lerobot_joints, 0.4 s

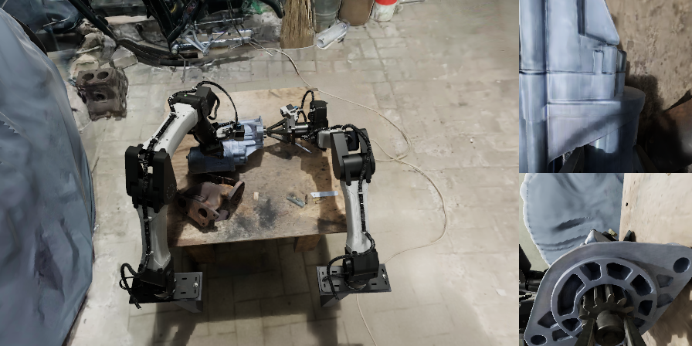R joints 6 143 93 23 -80 60, 507 -61 80, 5 100 -7, 6 -8 -100, 23. L joints -16 123 111 -72 14 67, 410 116 107, 2 -27 -96, -100 -10 0, 39. Camera -173 -9 931, 51 -1 -86, -4 -100 -2
{"right_j1.pos": 5.9, "right_j2.pos": 142.5, "right_j3.pos": 93.1, "right_j4.pos": 22.8, "right_j5.pos": -80.0, "right_j6.pos": 60.2, "right_grip.pos": 24, "left_j1.pos": -16.4, "left_j2.pos": 122.9, "left_j3.pos": 110.8, "left_j4.pos": -72.0, "left_j5.pos": 14.4, "left_j6.pos": 67.2, "left_grip.pos": 41}

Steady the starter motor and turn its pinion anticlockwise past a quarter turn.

{"right_j1.pos": 5.9, "right_j2.pos": 142.4, "right_j3.pos": 92.5, "right_j4.pos": 25.1, "right_j5.pos": -80.3, "right_j6.pos": 17.5, "right_grip.pos": 18, "left_j1.pos": -16.6, "left_j2.pos": 125.6, "left_j3.pos": 108.5, "left_j4.pos": -68.1, "left_j5.pos": 13.3, "left_j6.pos": 67.1, "left_grip.pos": 41}
